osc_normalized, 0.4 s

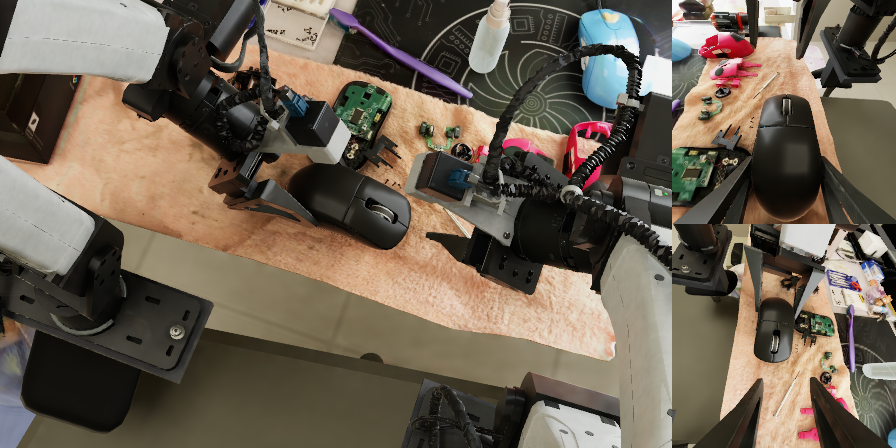R 170 -77 90, 16 73 -66, 97 0 23, 47. L 168 44 46, -7 -81 -58, -100 6 3, 63. Camera -104 -74 720, 34 13 -93, 35 -94 0

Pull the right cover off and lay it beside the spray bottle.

[-0.008, 0.008, -0.012, 0.009, -0.014, 0.016, 0.01, 0.004, -0.002, -0.001, 0.002, 0.030, 0.054, -0.05]
